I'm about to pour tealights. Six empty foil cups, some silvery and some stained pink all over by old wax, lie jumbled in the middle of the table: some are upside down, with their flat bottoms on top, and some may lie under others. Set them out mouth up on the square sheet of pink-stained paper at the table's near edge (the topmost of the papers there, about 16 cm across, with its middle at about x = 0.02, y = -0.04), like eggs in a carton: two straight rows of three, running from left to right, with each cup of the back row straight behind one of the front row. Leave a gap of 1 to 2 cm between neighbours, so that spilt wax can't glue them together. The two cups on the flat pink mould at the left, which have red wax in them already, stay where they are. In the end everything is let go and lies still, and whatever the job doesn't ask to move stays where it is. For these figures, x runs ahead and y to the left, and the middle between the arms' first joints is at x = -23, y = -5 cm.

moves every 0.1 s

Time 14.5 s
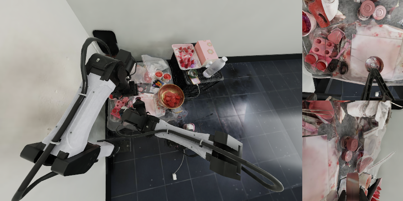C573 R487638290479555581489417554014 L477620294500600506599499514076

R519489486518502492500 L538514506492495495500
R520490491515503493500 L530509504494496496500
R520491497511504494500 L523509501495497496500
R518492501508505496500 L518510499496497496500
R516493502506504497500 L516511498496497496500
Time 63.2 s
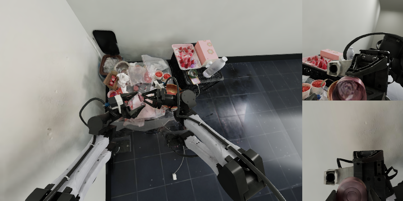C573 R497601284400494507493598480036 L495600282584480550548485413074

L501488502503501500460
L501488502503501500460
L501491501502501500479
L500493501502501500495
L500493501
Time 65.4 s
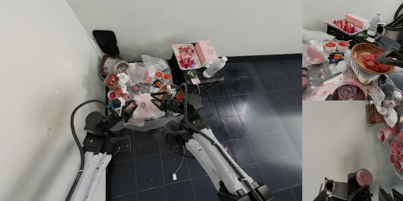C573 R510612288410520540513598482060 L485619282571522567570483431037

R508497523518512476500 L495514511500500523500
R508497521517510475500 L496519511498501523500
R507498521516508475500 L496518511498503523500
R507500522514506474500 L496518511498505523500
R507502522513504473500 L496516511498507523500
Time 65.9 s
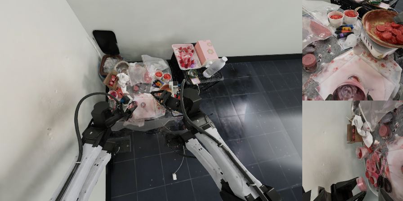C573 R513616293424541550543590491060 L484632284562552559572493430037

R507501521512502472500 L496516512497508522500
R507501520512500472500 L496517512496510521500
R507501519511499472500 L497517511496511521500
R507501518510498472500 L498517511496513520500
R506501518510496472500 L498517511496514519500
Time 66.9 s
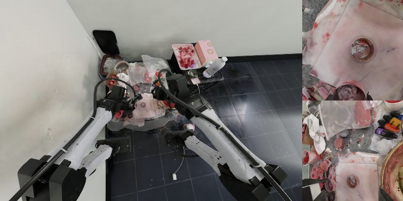C573 R518623302459577549590543508060 L481654287538590520547500412037

R504499514506493478500 L501520508497513509500
R503498512505494482500 L501518505498510506500
R502497511505495486500 L502512505499508504500
R503498512504494483500 L502505505500505502500
R503500511503492481500 L503500506501504500500
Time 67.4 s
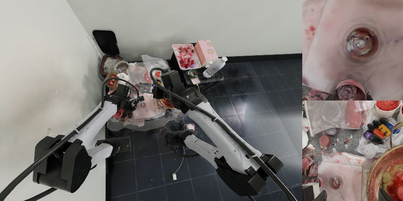C573 R519625304472584548596522517060 L480661287532594512538499407037

R501499511503493484500 L504497507
R502499511503494486500 L504497506
R502499511502495487500 L504498505
R502500511502496487500 L504498504
R501501511502495487500 L503498504
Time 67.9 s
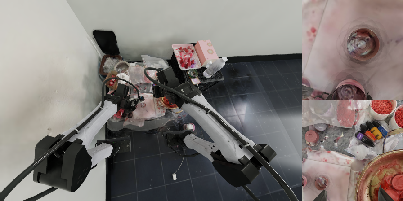C573 R520626306482587546597508524060 L481661287532594512537500407037

R500499509502497490500 L503498504
R499497508502498493500 L503498504
R498495506502499496500 L504498504
R498495505502499497500 L504498504
R497495504 L503498503
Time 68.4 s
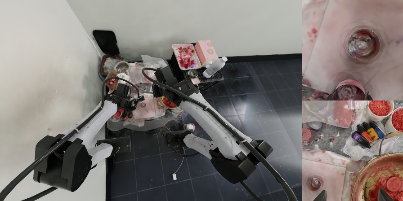C573 R521627308487588546596501527060 L481661287532594513536500407037

R497496504 L503498503
R497496504 L503498503
R497496504 L503499503
R497496504 L503499502
R497496504 L503499502
R498497503 L503499502
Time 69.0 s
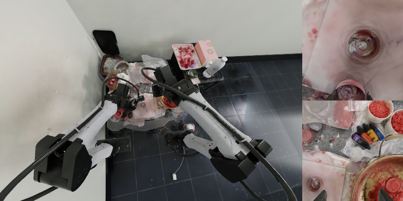C573 R521627308487588546596499527060 L481661288532594513536500407037

R499498502 L503499502
L503499502
L503498502
L503498502
L502499501
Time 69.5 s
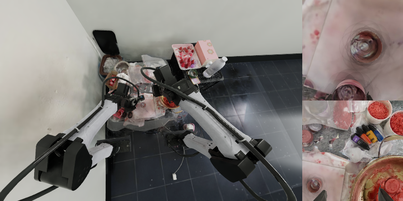C573 R521626309488588547596499527060 L481661288532594513536500407037

L502499500
L502499499
L502499499
L502499499
L502499500
L502499499
L502499500
L502500499
L502500499
L502500499
L502500499
L502500499
L503502500
L503505500
L504507500
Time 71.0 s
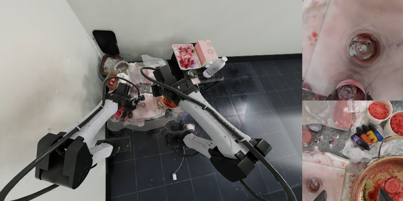C573 R520626309488588547596498527060 L482661288533594512535500406037

L504508501
L503510499
L501509497
L500508495
L499506495
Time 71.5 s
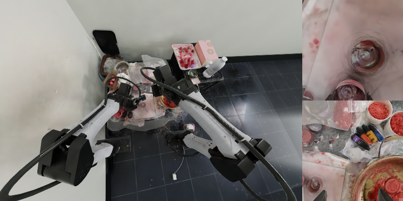C573 R520626309488588547596498527060 L483662290534593514534501406037

L498506494498498500500
L498506494498498501500
L498506494498498501500
L498506494498498500500
L497506495498498501500
L497506494498498501500
L497506494498498501500
L497506494498498501500
L497506494498498501500
L497506494498498500500
L498506495
L498504496
L498503498
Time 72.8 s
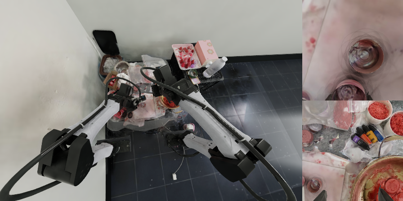C573 R520626309488588547596498527060 L483663289534593513535501406037

L498503497
L498503497
L498503497
L498503497
L498503497
L499502498
L499501499
L499501499
L499501499
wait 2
L499501499
L499501499500499500514
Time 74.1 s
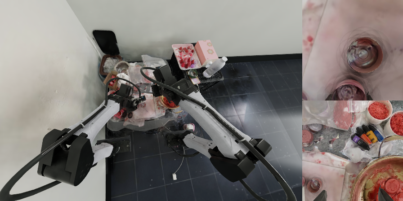C573 R520626309488588547596498527060 L483664289533593513535500406039

L499501499500499500508
hold
hold
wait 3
L501487504504500499500
L502476507509500498500
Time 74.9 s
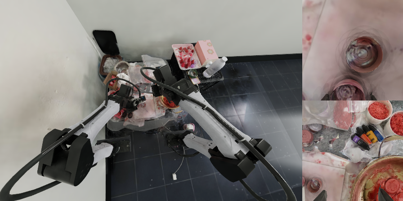C573 R520626309488588547596498527060 L483663288534593513536500407045

L502465510513500497500
L502458511515500496500
L493462504510492497515
L484465497505485497515
L475468491501479497508
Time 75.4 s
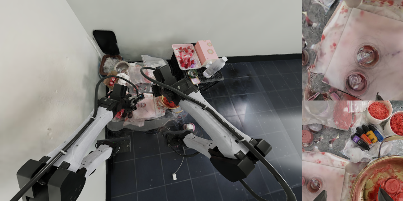C573 R520626309488588547596498527060 L482649289537589528543510410059

L468471490500475498500
R487507503500501500500 L466474490499474498500
R474514505500502500500 L466475490499473498500
R476514505 L475483494500480499500
R476514507501505501500 L477483495500482499500
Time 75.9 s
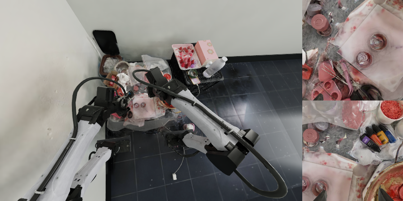C573 R513631309489588545596498529060 L471639285531588537567507426060

R473513510502506502500 L476484493499482499500
R470514510502506502500 L475481494500482499500
R469518509500506501500 L476477496502482499500
R468518510501506501500 L475475497502482500500
R467517511502506501500 L475473498502482500500
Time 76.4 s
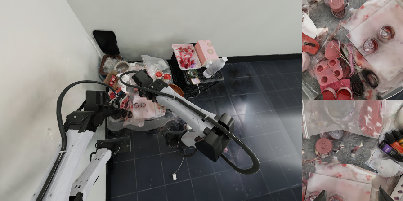C573 R499638312490588546597498526060 L463636280525589538582502442060

R467519511501506501500 L474469500504481500500
R468518511501507501500 L475469499504482500500
R470517511502506501500 L476471499504483500500
R479512509502506501500 L481476501504487500500
R486511510502505501500 L483478501503488501500
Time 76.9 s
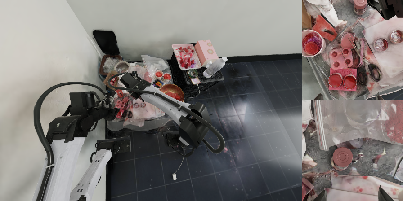C573 R487646315492588546597497522060 L455629278519589542592499460060

R490511511502505501500 L485479500503490501500
R492512510502504501500 L485479501504490501500
R493513508501503501500 L486480501504491502500
R494510507 L487481501503492502500
R494508506 L488482501503493502500
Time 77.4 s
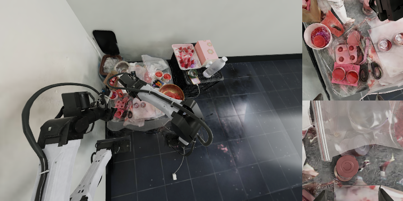C573 R484650317492588547598498520060 L452626277516589543595498469060

R494507506 L488483501503494502500
R494508506 L489483501503494502500
R495508506501503500500 L489483501504494502500
R496507505 L490484501504495502500
R498504504 L492485501504496503500
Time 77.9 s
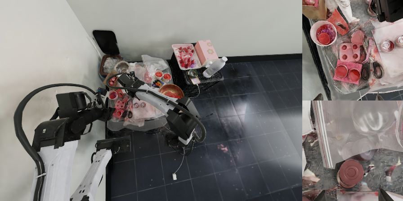C573 R482653319493588547598498519060 L450625276514589544596497474060

R499502503 L493486502503498503500
R499501502 L494486502503498503500
R499502502 L494487503503498503500
R500502502 L494488503503498503500
R500502502 L494488503503498503500
R500502502 L495488503503499503500
R500502502 L495488503503499503500
R500502502 L495488503503499503500
R500502502 L495488503503499503500
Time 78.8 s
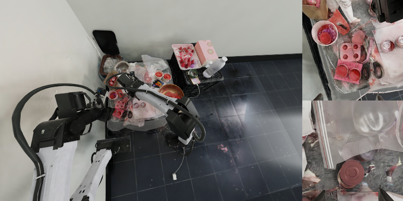C573 R482653319493588548598498518060 L450624276514589544597498475060

R500502502 L495488503503499503500
R500502502 L495491502503499502500
R500502501 L497495500
L498498499
L498498500
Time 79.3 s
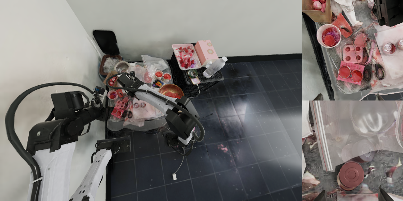C573 R482653319493587548598498517060 L449622277512588546597500475060

L498498500
L498498500
L498498500
L498498500
L499498500
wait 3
R500507503
R499511506
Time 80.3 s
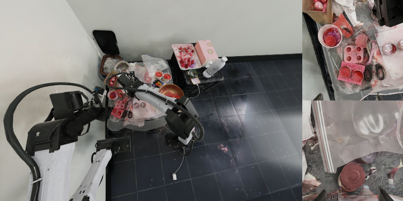C573 R481654320493587549599498517060 L448622277512588547597500476060

R500514507
R501512507
R501506506
R501504506
R501503507
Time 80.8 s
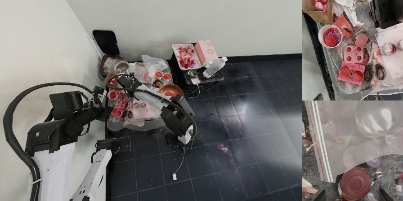C573 R480658321493587548598498517060 L448621277511587547597500476060

R501505508
R502506508
R503505509
R503502508
R503499507
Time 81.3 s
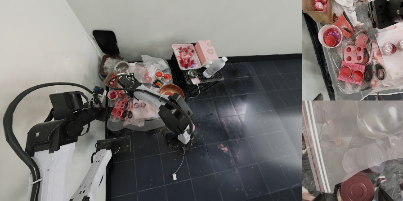C573 R480661322494587548599498517060 L448621277511587547597500476060

R502497506
R502497506
R502497506
R502497506
R502497506
R502497506
R502497505
R501499502
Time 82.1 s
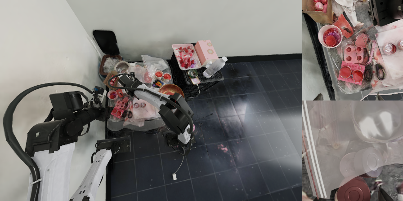C573 R480661323494587549599497517060 L448621277511587547597500476060

hold
hold
hold
R499500499499499501472
R499500499499499501472
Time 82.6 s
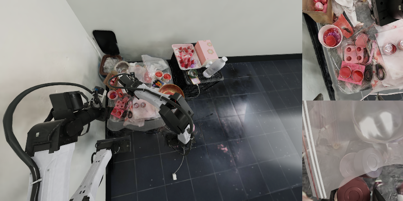C573 R480661323494587549598498517041 L448621277511587547597500476060

R500500500499499501487
R500499500
hold
hold
R500486497501500501506 L507499504502499492515
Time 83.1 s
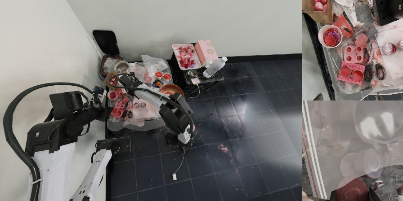C573 R480661323493587548598498518036 L448621277512587547597500476064

R500472495501499502500 L515497509505499485515
R500464493497501506500 L522496513507498477508
R498457492493502511500 L527498513507498473500
R497453493490505518500 L530502510504498470500
R498455493487508521500 L532504508503498468500
